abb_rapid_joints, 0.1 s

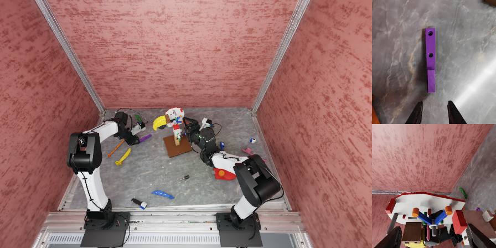R joints 28 93 44 47 -6 85, 413 -57 238, 82 57 -5, 2 -11 -99, 74. L joints 0 118 82 -40 16 45, 433 251 43, 23 -28 -93, -75 -66 2, 29. Camera -124 -60 889, 64 0 -77, 0 -100 0
T_ROB_R: MoveAbsJ [28.4,93.0,44.0,46.6,-6.3,85.4], vmax, fine, tool0;
T_ROB_R: g_MoveTo 74.2;
T_ROB_L: MoveAbsJ [0.3,117.5,82.1,-40.4,16.2,45.0], vmax, fine, tool0;
T_ROB_L: g_MoveTo 28.9;

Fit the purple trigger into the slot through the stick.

T_ROB_R: g_MoveTo 74.5;
T_ROB_L: MoveAbsJ [0.0,115.5,81.8,-39.3,16.3,43.7], vmax, fine, tool0;
T_ROB_L: g_MoveTo 28.2;
